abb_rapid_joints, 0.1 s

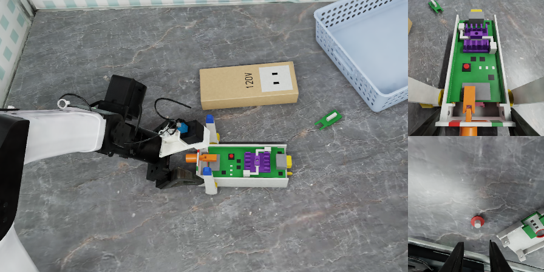R joints -10 62 34 -61 -1 -33, 140 -328 58, 0 0 -100, 38 -92 0, 30. L joints -15 108 52 -16 48 68, 300 97 37, 1 -78 -63, -100 -1 -1, 72. Camera -1 5 713, 47 11 -88, 6 -99 -9
T_ROB_R: MoveAbsJ [-9.7,62.2,33.7,-61.4,-0.6,-32.7], vmax, fine, tool0;
T_ROB_R: g_MoveTo 30.0;
T_ROB_L: MoveAbsJ [-15.3,107.9,51.7,-16.4,48.5,68.3], vmax, fine, tool0;
T_ROB_L: g_MoveTo 72.3;

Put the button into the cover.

T_ROB_R: MoveAbsJ [-9.6,62.4,33.9,-61.4,-0.6,-32.8], vmax, fine, tool0;
T_ROB_R: g_MoveTo 29.6;
T_ROB_L: MoveAbsJ [-14.9,108.2,51.3,-15.8,48.1,68.4], vmax, fine, tool0;
T_ROB_L: g_MoveTo 61.7;
